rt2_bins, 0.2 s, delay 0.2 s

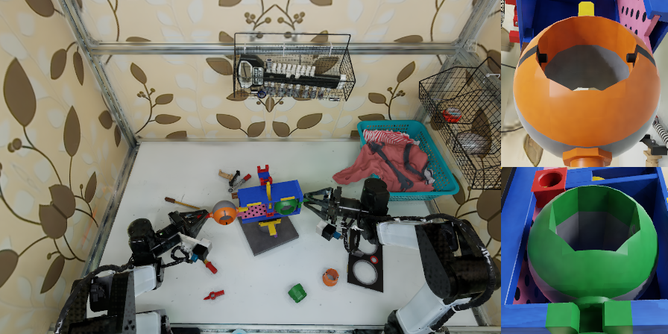R 349 -101 159, 29 95 -11, 16 6 99, 31. L 298 203 159, 65 -75 -9, -17 -3 -98, 10. Camera -120 54 893, 63 2 -78, 1 -100 -2

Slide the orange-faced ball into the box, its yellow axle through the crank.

0 128 128 128 129 128 128 169 128 128 128 128 128 128 255
